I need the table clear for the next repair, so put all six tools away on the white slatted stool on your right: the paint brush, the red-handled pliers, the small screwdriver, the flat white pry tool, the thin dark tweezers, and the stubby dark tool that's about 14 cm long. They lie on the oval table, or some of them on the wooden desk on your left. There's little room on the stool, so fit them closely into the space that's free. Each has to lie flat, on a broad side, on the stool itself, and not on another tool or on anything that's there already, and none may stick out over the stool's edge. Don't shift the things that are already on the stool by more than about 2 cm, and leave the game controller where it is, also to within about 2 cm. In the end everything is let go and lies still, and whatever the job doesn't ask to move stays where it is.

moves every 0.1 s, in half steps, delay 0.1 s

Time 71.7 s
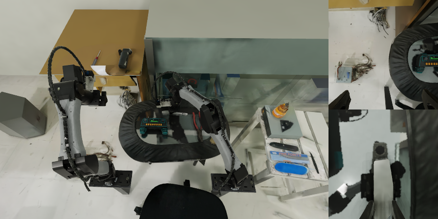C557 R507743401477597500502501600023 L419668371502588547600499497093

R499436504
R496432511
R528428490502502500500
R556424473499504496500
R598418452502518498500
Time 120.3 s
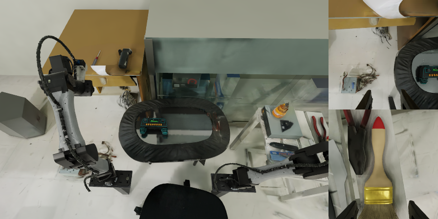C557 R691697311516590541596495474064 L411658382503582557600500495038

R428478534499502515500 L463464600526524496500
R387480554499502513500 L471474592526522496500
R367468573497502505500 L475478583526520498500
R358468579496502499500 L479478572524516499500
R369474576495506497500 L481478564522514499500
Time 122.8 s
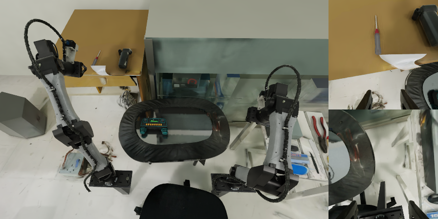C557 R600686352507595530597501475064 L401652406514569571598500481038

R508494519 L497498505
R506494519 L497498505
R506494519 L497498507
R506494519 L497498505
R506494519 L499500504
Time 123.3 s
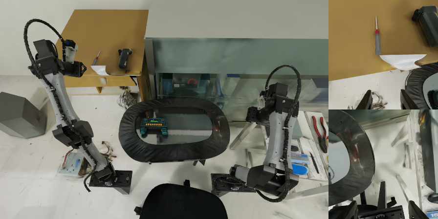C557 R600686352507595530597501474064 L401651406514568572598500481038

R506494517 L499500504
R505496515 L499502504
R504498509
R504498509
R504498509
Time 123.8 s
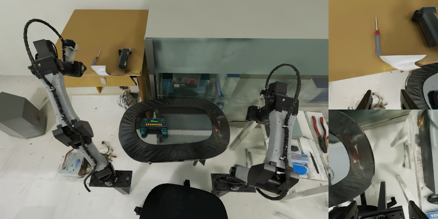C557 R601685353508595530596501473064 L401651407514568572598500480038

R504498509
R504498509
R504496509
R504496509
R504496509
R502498508
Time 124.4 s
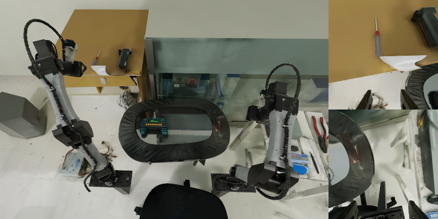C557 R601685354508595530596500473064 L401651407515567572598500480038

R502498508
R501498506
R501498506
R501498506 L499502515502500498489
R503498505 L499502531502498498489
R503498505 L499506572508496498494
R501498506 L501504606514492497500
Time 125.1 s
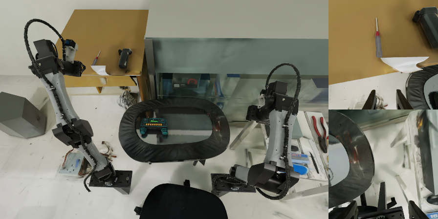C557 R601685354508595530596500473064 L400652409515567572598500480027

R501498504 L503502633518488498500
R503498503 L502500649522486497500
R501498504 L500508639525486501500
R501498504 L503520624527486500500
R501498504 L507528597520488500500
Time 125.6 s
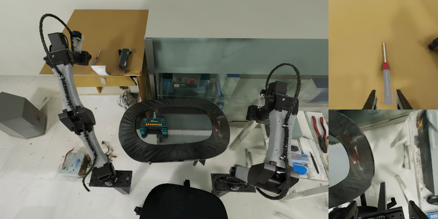C557 R601685354508595530596500473064 L400659434514561578598499483027

R501498504 L509524588517490502500
R501498504 L508516574511492502500
R503498503 L507522560502492502500
L507514541502492500500
L509508523500494500500
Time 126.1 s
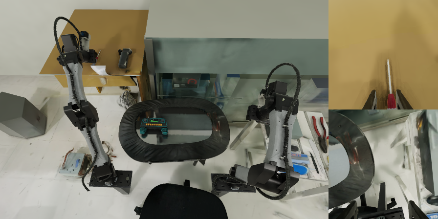C557 R601685354508595530596500473064 L401667449512557581599500485027

L508500508
L506496507
L506496507
L506496507
L506496507
L507496505
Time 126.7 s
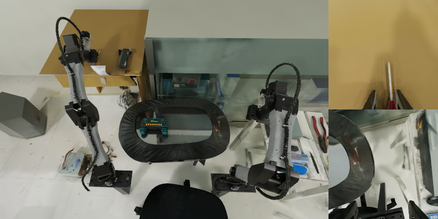C557 R601685355509595531596500473064 L402668450512557581599500486027

L507496505
L507496505
L507496505
L507496505
L507496505
L507496505
L507496505
L507496505
L505496505
L503494503
L498494502
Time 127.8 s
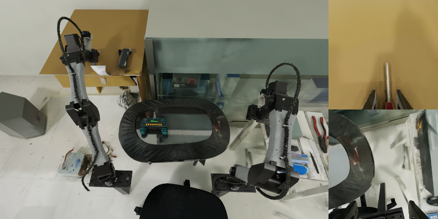C557 R601685355509595531596500473064 L403668451511558581599500487027

L497496503
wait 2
L501502504
L506508507
L508514510
L511524512
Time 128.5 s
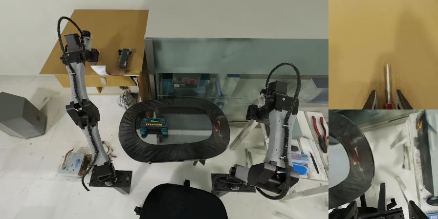C557 R601685355509595531596500473064 L403669451510557581599500487027

L508520507
L503510503
L503508493
L502512491
L504514489
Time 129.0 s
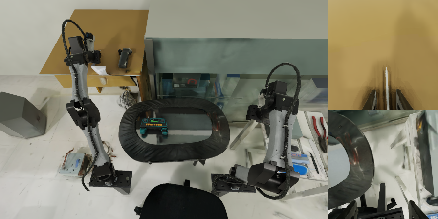C557 R601685355509595531596500473064 L404672454510555583599501487027

L504514489
L503516487494500499500
L503516485492500500500
L505514485492500500500
L505516485490500500500
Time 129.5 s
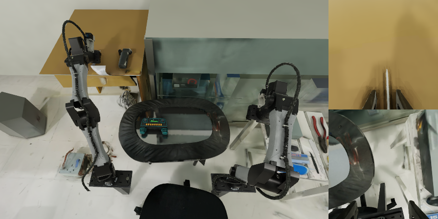C557 R601685355509595531596500473064 L404672454510554584599501487027

L505516485490500500473
L505516485492500500473
L503516485491500498490
L505516485491500498490
L505516485489500498490
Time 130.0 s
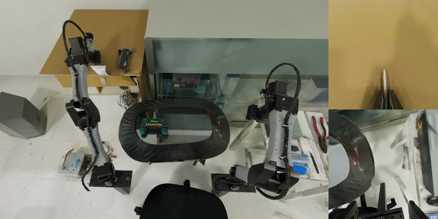C557 R601685355509595531596500473064 L404672455510554584599501488011

L503516485489500498490
L505516485489500498490
L505514485491500498490
L505514485491500498490
L503516485491500498490
L505516485491500498490
L503516485491500498490
L505516485489500498490
L505516485489500498490
L503514485491500498490
L503514485491500498490
L505516485489500498490
L505514485489500498490
L505514485491500498490
L503514485491500498490
L503516485491500498490
L505516485491500498490
L503516485491500498490
L503516485491500498490
L505516485489500498490
L505514485489500498490
L503514485491500498490
L505514485491500498490
L503514485491500498490
L503516485491500498490
L503516485491500498514
L505516485491500498512
L503516485491500498509
L503516485489500498500
L504516483489500498500
